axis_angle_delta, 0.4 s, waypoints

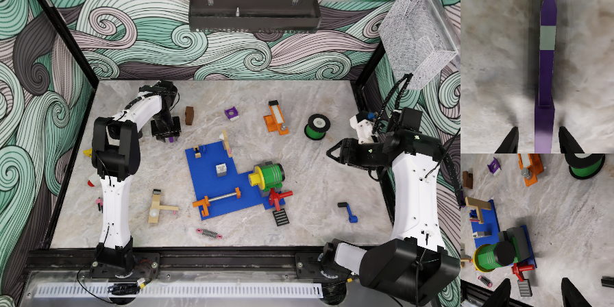R 270 -307 221, 42 41 -81, 0 -89 -45, 50. L 446 220 17, -1 1 -100, 20 -98 -1, 41. Camera -90 0 890, 48 -1 -88, 0 -100 1

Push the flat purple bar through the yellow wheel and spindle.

right position: 0.0 0.0 0.0; rotation: 0.77 0.55 0.32 0.1; gripper: 4.9
left position: 0.1 -0.2 0.3; rotation: -0.14 -0.90 -0.41 0.8; gripper: 4.0
